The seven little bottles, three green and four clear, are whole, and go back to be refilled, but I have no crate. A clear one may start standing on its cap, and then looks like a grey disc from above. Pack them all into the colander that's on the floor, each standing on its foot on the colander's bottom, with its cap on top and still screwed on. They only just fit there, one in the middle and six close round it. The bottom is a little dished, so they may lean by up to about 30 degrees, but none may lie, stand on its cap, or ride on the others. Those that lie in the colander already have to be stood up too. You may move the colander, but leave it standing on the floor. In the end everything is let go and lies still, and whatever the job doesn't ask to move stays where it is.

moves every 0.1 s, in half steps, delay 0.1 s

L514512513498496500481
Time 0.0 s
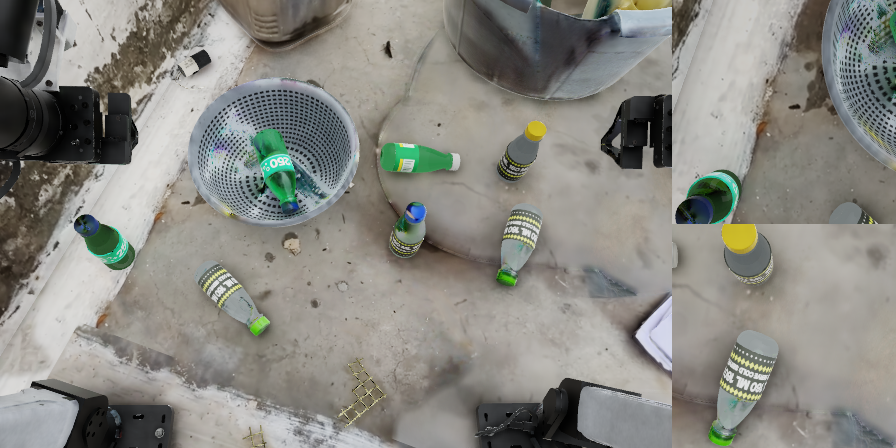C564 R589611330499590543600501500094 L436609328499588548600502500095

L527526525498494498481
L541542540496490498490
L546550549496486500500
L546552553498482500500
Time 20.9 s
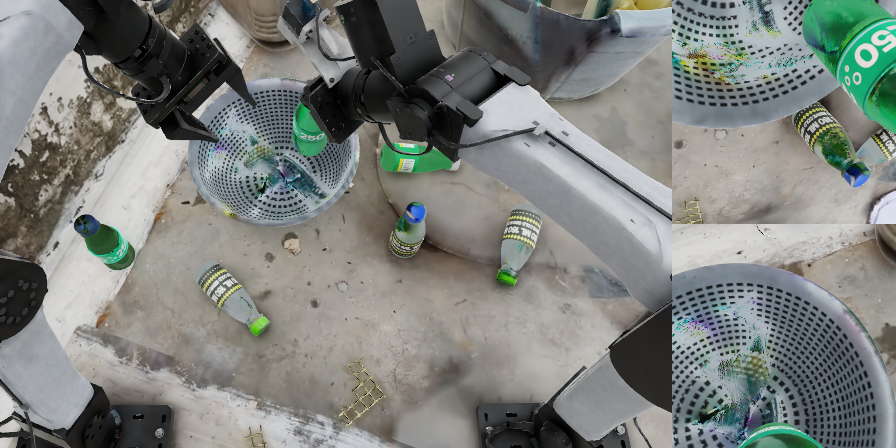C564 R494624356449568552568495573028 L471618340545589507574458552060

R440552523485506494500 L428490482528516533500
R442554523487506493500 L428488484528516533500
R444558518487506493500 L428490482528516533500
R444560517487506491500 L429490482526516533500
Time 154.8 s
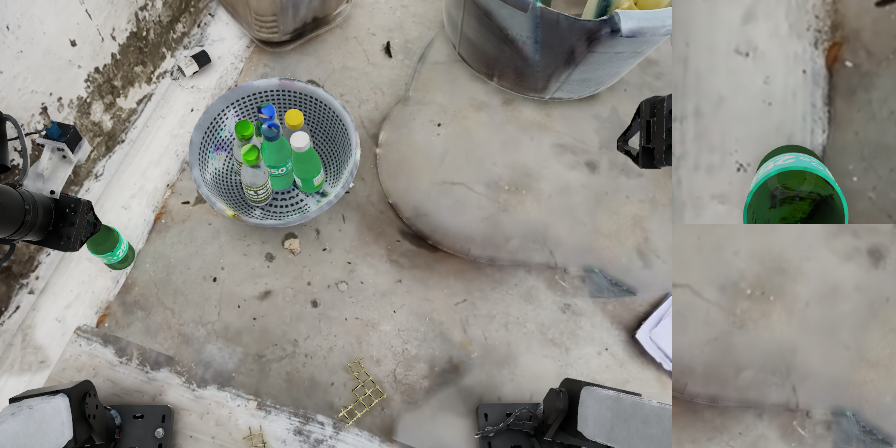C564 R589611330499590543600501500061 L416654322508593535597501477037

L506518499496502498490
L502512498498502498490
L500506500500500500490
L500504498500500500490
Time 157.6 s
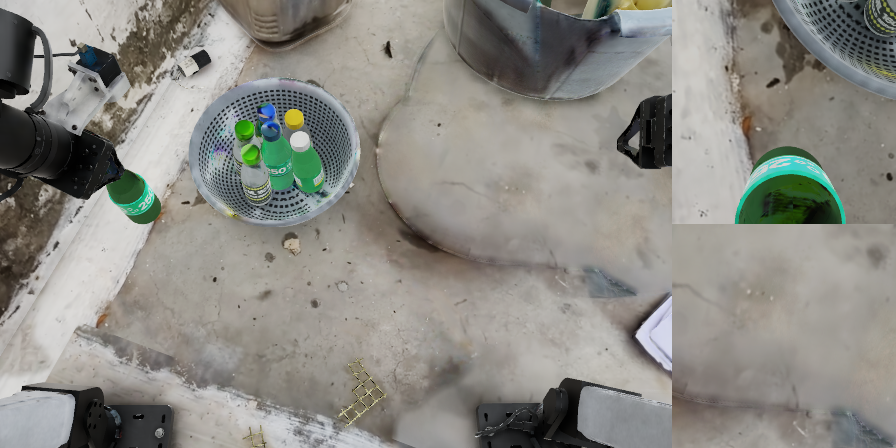C564 R589611330499590543600501500061 L435628330517592535589501455024

L577450505499520494500
L579454503499522492500
L581458503499522494500
L583464501497522494500
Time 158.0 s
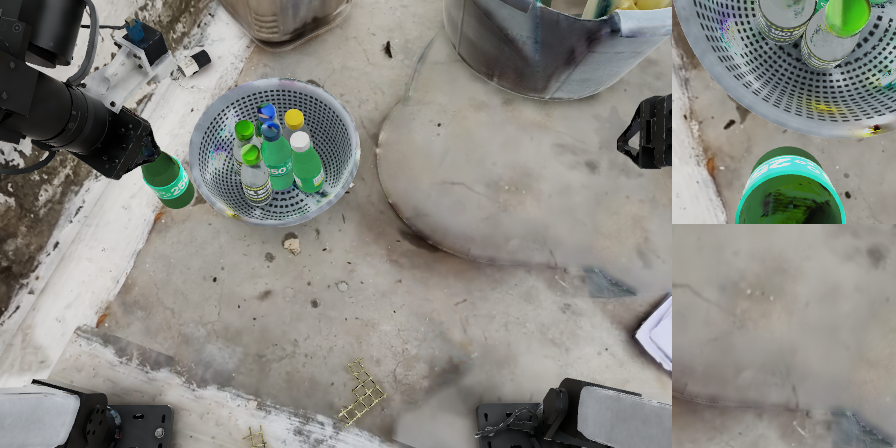C564 R589611330499590543600501500061 L450621333524592533581500442024

L587468500497524494500
L586476498497524494500
L586482498499524494500
L585494502500524496500
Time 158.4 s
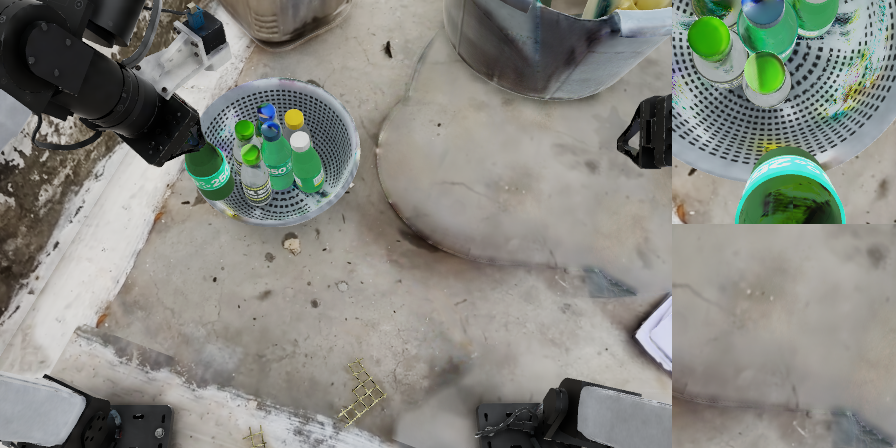C564 R589611330499590543600501500061 L462619334528591529573499431024

L584502509500524498500
L575518520500524500500
L570528530502524500500
L545516525504516498500
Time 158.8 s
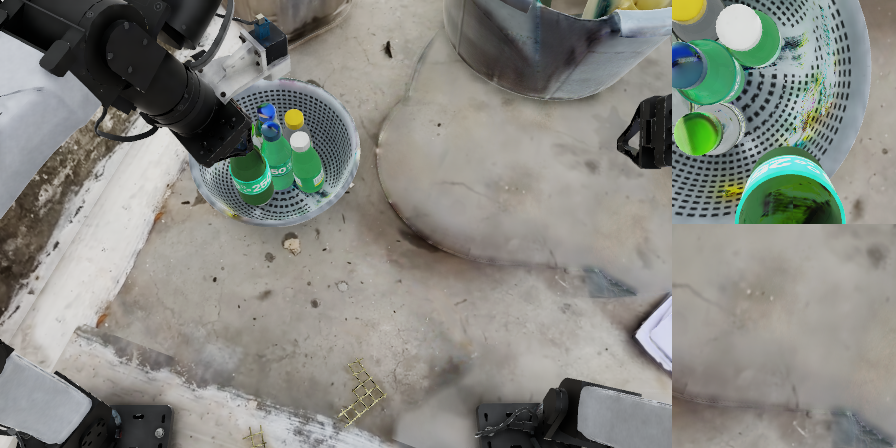C564 R589611330499590543600501500061 L476624336530593522563498422024

L535516526504514498500
L531514523506514497500
L531522523504516500500
L526516517504514500500
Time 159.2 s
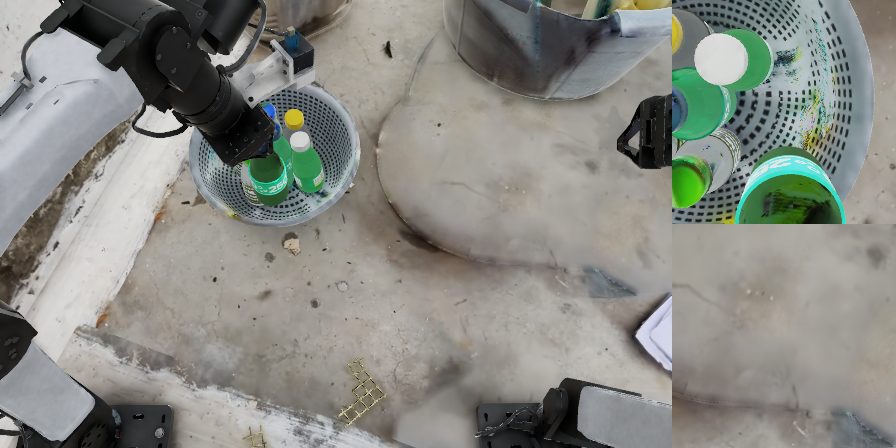C564 R589611330499590543600501500061 L480629339529593520559499419024

L521516512502512500500
L517514510502510498500
L515516508502508500500
L513520507500508500500
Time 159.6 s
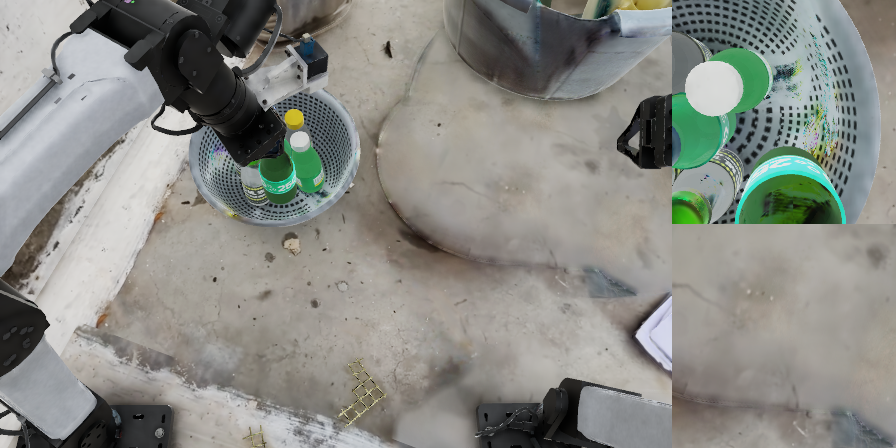C564 R589611330499590543600501500061 L482632341530593520556500417024

L513518505500508500500
L513516505500508500500
L513516505500508500500
L513516505500508500500
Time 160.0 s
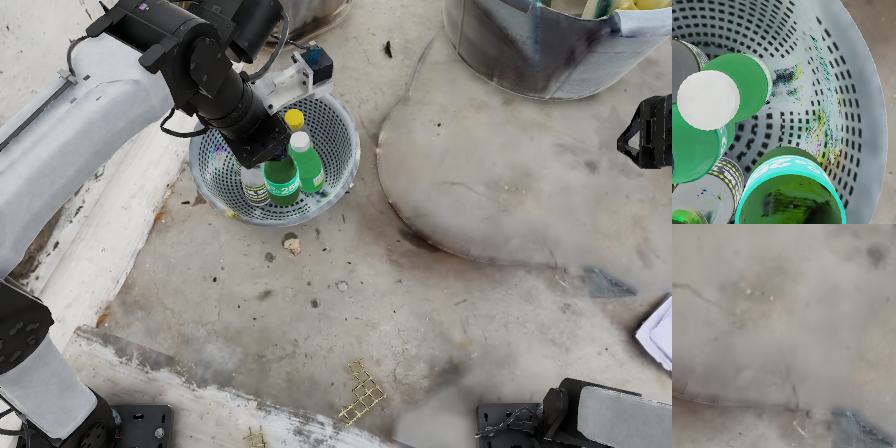C564 R589611330499590543600501500061 L483635342529594519554500416024

L508512503498506500500
L506508501
L506502501
L506498499
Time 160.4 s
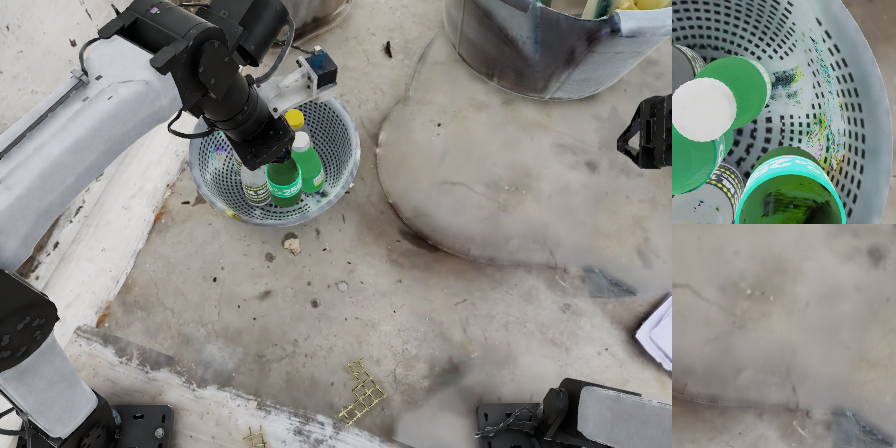C564 R589611330499590543600501500061 L484637342529594518553500415024

L506498499
L504498500
L506498499
L504496500
L504494500
